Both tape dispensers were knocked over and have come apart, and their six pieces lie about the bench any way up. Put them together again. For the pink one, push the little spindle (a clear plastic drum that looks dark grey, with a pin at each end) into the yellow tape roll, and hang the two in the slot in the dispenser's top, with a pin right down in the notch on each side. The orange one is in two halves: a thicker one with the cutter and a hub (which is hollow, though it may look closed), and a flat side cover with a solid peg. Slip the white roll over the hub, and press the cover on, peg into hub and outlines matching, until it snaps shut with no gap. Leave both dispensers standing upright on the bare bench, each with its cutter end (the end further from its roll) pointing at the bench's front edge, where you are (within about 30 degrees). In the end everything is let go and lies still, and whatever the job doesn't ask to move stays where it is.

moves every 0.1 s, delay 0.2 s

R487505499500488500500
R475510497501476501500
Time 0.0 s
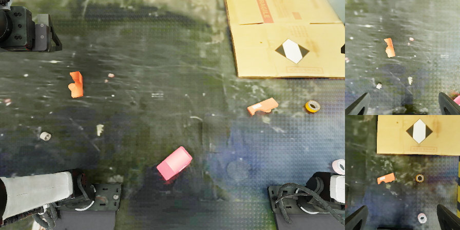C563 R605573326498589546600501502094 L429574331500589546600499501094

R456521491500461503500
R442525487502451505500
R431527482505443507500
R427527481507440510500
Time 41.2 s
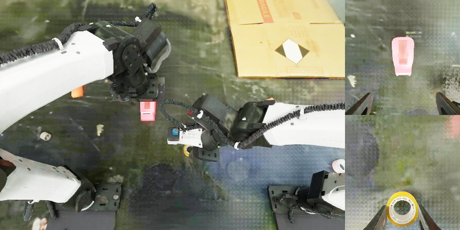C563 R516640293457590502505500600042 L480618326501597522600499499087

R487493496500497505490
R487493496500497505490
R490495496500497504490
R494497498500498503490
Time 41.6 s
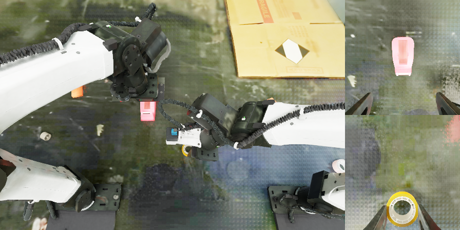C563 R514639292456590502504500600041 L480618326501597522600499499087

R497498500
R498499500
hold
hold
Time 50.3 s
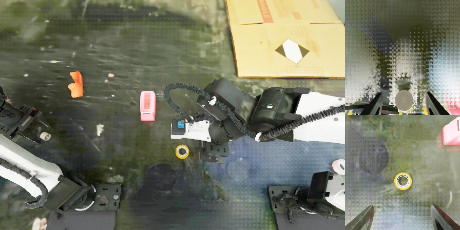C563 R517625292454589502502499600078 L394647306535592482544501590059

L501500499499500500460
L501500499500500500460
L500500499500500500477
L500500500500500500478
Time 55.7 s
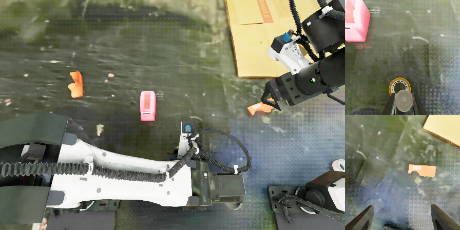C563 R569601316488595530591499540078 L511633293501572569600498501022

L492515504500502504490
L492516503500502505490
L492514502500501505490
L493512502500501505490
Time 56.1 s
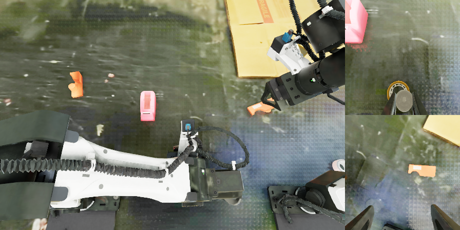C563 R569601316488595530591499540078 L512635294502572570600497500022

L492510502500501505490
L492509502500501505490
L491509502500501505490
L491509502500501505490
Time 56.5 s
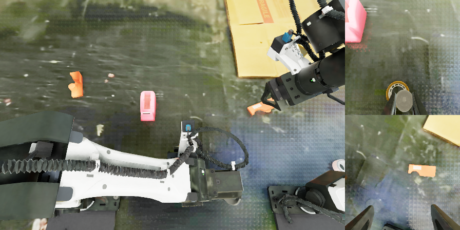C563 R569601316488595530591499540078 L512636294502572570600497500022

L492509502500501505490
L495506502500501503490
L498503501
hold
hold
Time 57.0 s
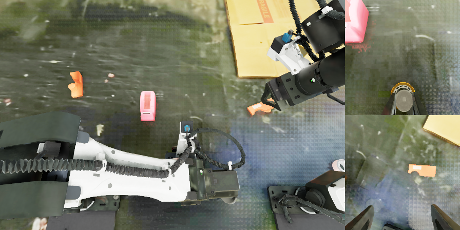C563 R569601316488595530591499540078 L510638294500572570600501499022

hold
L499499501
L499499503
L499501503
L500503502
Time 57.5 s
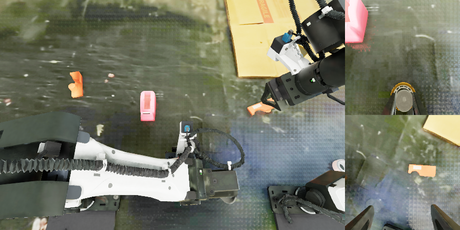C563 R569601316488595530591499540078 L510638295500572570600502498022

L501504500
L501504499
L501504499
L501504499
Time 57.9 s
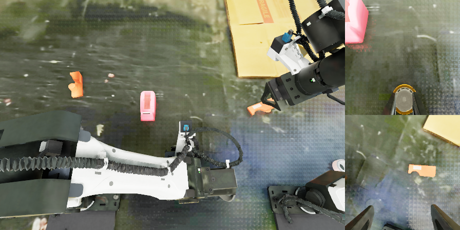C563 R569601316488595530591499540078 L509639295500572570600501499022

L500504499
L500503500
L500502499
hold
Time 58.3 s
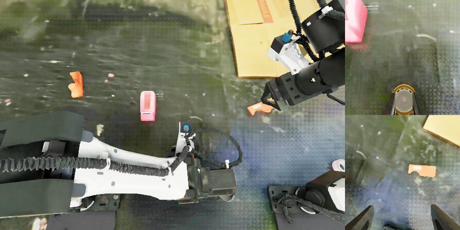C563 R569601316488595530591499540078 L509640295500572570600501499022

hold
L501501501
L501501503
L501500505
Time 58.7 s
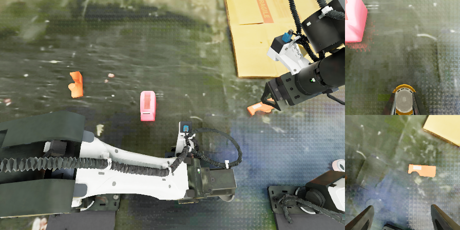C563 R569601316488595530591499540078 L509640295500572570600501499022

L501500506
L501499507
L501498507501499499490
L501499506504499499490
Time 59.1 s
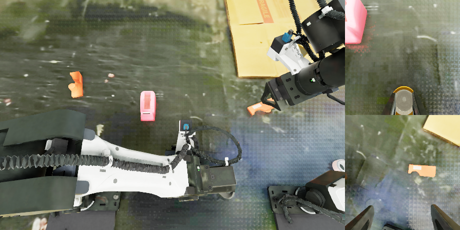C563 R569601316488595530591499540078 L510640297500572570600501499022

L501499504507500499490
L501500503510500499490
L500500503512500499490
L502499501513500498490
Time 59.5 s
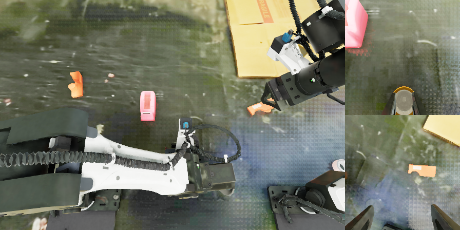C563 R569601316488595530591499540078 L509640299499569572600501500022

L503498500514499497490
L503498499514499496490
L502498499515498496490
L501499499515499496490
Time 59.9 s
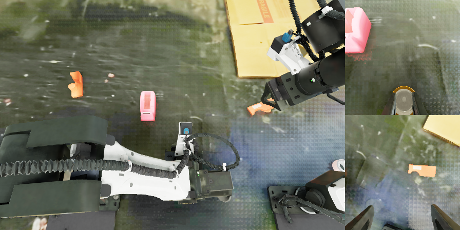C563 R569601316488595530591499540078 L509641299499560580600504499022

L501499498514499496490
L501499498514499495490
L500500497513499496490
L501502496511499496490
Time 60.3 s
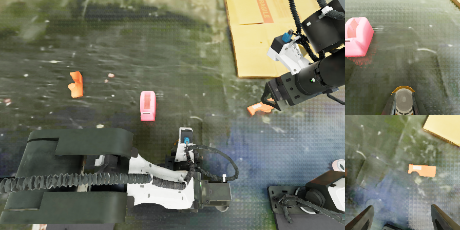C563 R569601316488595530591499540078 L509641299499548588600504499022

L501504495509500497490
L501504495505499497490
L501504496
L502507495497499499490
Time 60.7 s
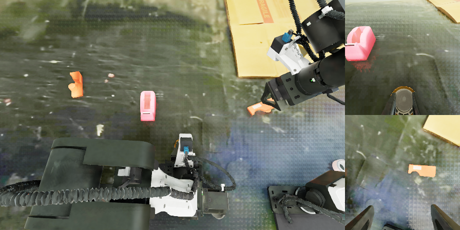C563 R569601316488595530591499540078 L509641299501535594600503498022

L503509494494500501490
L502510495488500502490
L501510496482500502490
L501510496475500502490
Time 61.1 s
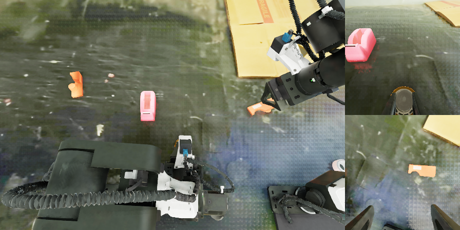C563 R569601316488595530591499540078 L509641299501532595600502498022

L501509495469500500490
L501509494467500500490
L501508493468502500490
L501507492468502501490
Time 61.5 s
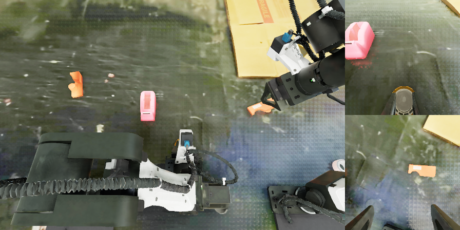C563 R569601316488595530591499540078 L509641300499546589600503499022

L501506491468503501490
L501505490467503501490
L501505489467503502490
L501505488466504502490
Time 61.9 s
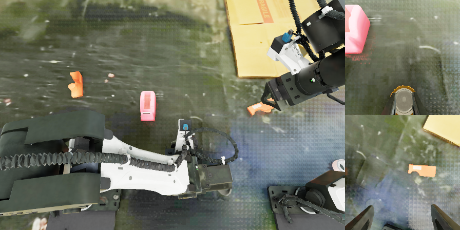C563 R569601316488595530591499540078 L509642302499565576600502500022

L501505486466504501490
L500505485466504501490
L500505484466504500490
L499505483465504500490
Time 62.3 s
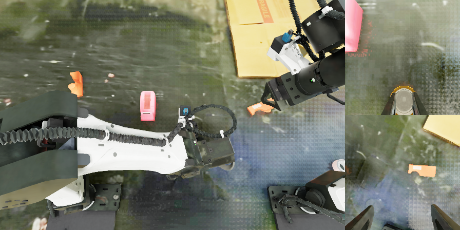C563 R569601316488595530591499540078 L509641304497581559600503501022

L499505482465504500490
L499505481465504500490
L500505479465504501490
L500505479466504501490
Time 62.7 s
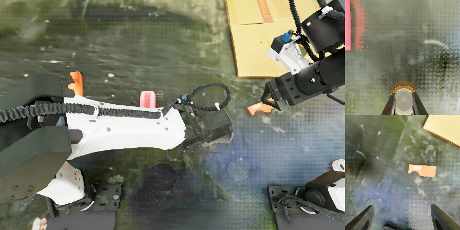C563 R569601316488595530591499540078 L509641305498593537600501501022

L500504479466504501490
L499504478466504500490
L499504478465503500490
L499504477465503500490
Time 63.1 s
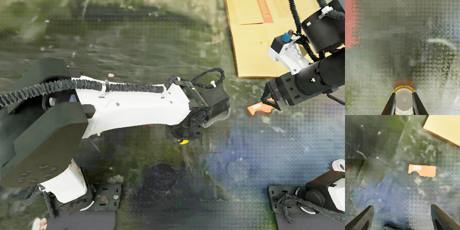C563 R569601316488595530591499540078 L509642307498599515600502500022

L499504476465503500490
L500505478466502500490
L501505479467501500490
L501506478470500499490
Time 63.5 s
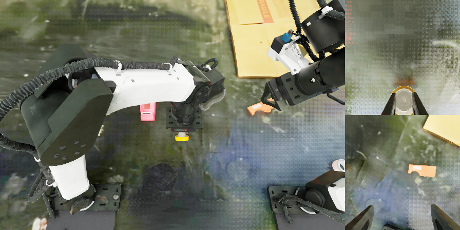C563 R569601316488595530591499540078 L509643308497600491600503499022

L501506478474500499490
L501503476479500499490
L501503476483500500490
L500502475486500500490
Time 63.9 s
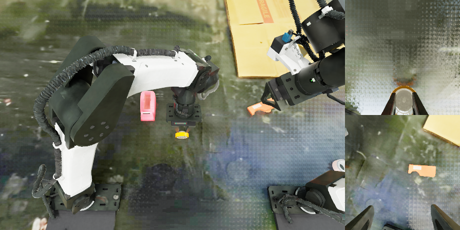C563 R569601316488595530591499540078 L509644308498596473600502500022

L500502476486500501490
L500501477487500501490
L500500479488500501490
L501500481489500501490
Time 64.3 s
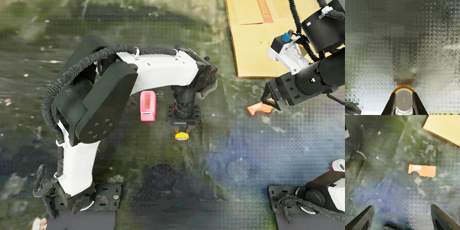C563 R569601316488595530591499540078 L509644307498595468600501499022

L501500482490500501490
L501499482490500501490
L501499482490500501490
L501499483490500501490
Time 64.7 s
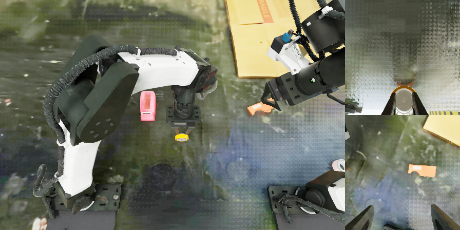C563 R569601316488595530591499540078 L509644306498594466600502499022

L501499485492500500490
L502499490495500499490
L503499492497500499490
L502499493
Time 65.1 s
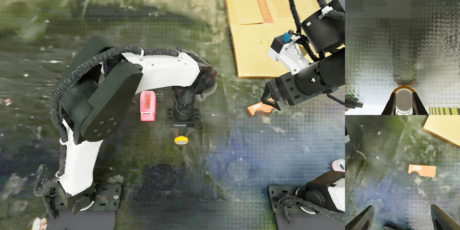C563 R569601316488595530591499540078 L509645304497592461600503499022

L502498495
L500499498
hold
hold
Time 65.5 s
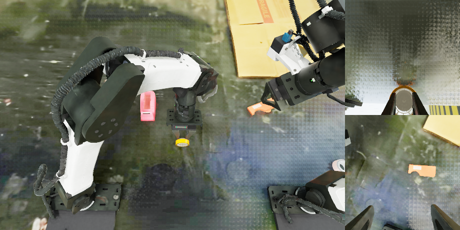C563 R569601316488595530591499540078 L510645302497591459600502498022

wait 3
L499499501
L500499501
hold
hold
L500499501500499500534
L500499501500499500534
L500499501500500500527
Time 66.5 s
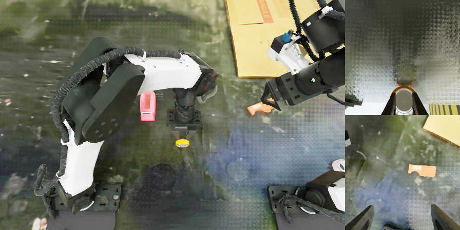C563 R569601316488595530591499540078 L510645301497591458600502498025

L501498501
L501498501
L501499501
L501499501
L501499501
L501498501
L501498501
L501499501
L502490506
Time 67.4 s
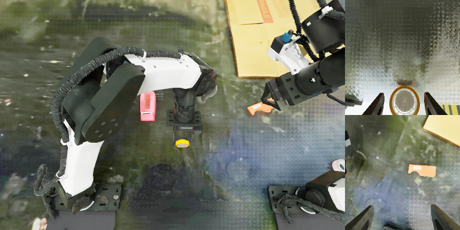C563 R569601316488595530591499540078 L509645301497591458600502498055

L502481510
L501474511503507496500
L496472510504515493500
L492479503508529488500
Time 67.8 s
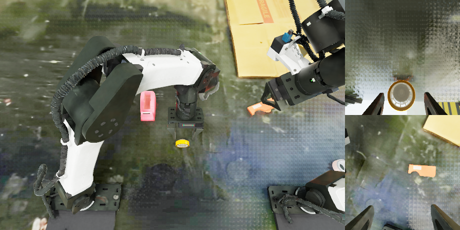C563 R569601316488595530591499540078 L511641303498591459600501498055

L492481500513540482500
L493483498518549478500
L495488499520553477500
L501493501523557477500
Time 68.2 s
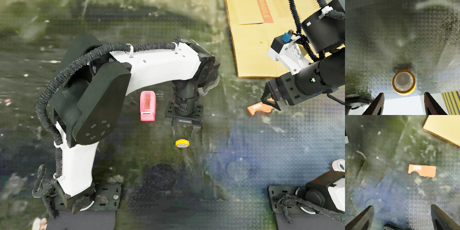C563 R569601316488595530591499540078 L509636303499592462596490475055

L504496503524558477500
L505496505525559478500
L507494507526559478500
L508494508526555481500
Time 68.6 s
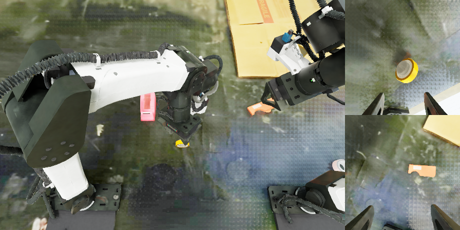C563 R569601316488595530591499540078 L507633299502597474568479429055

L508494508525551483500
L509495509522540486500
L509496509519531489500
L510496511514519491500
